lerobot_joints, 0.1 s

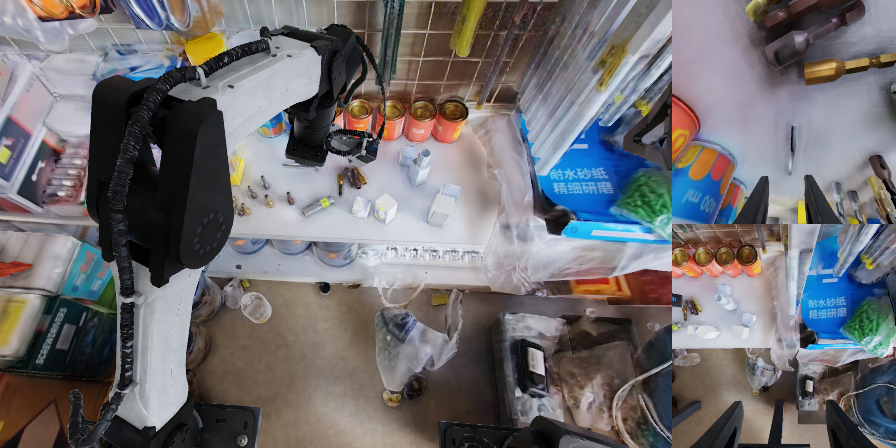R joints -13 76 99 -84 -7 -10, 274 -271 310, 50 1 -86, -1 -100 -1, 60. L joints -21 132 111 -63 -15 76, 457 99 44, 19 20 -96, -98 13 -17, 25. Camera 56 0 549, 46 6 -89, 7 -100 -3
{"right_j1.pos": -12.5, "right_j2.pos": 76.0, "right_j3.pos": 99.0, "right_j4.pos": -83.6, "right_j5.pos": -6.9, "right_j6.pos": -10.2, "right_grip.pos": 64, "left_j1.pos": -21.2, "left_j2.pos": 132.1, "left_j3.pos": 111.5, "left_j4.pos": -63.3, "left_j5.pos": -14.9, "left_j6.pos": 76.2, "left_grip.pos": 27}

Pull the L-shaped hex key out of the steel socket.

{"right_j1.pos": -12.5, "right_j2.pos": 76.0, "right_j3.pos": 99.0, "right_j4.pos": -83.6, "right_j5.pos": -6.9, "right_j6.pos": -10.2, "right_grip.pos": 64, "left_j1.pos": -22.6, "left_j2.pos": 129.7, "left_j3.pos": 117.6, "left_j4.pos": -77.6, "left_j5.pos": -14.6, "left_j6.pos": 74.7, "left_grip.pos": 28}
